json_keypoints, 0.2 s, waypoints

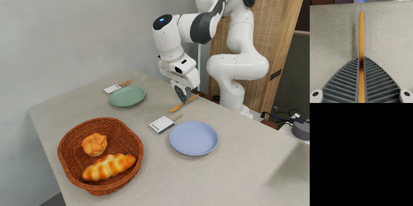R 234 -88 38, -27 0 -96, 3 100 -1, 7. Camera 745 412 514, -47 -69 -56, -78 62 -11
{"arm": {"points": [266.8, -87.8, 153.7, 234.1, -101.6, 38.3, 234.9, -74.9, 38.0]}}

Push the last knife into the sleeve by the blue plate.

{"arm": {"points": [271.2, -85.8, 141.4, 240.8, -98.0, 25.4, 241.2, -74.4, 25.2]}}
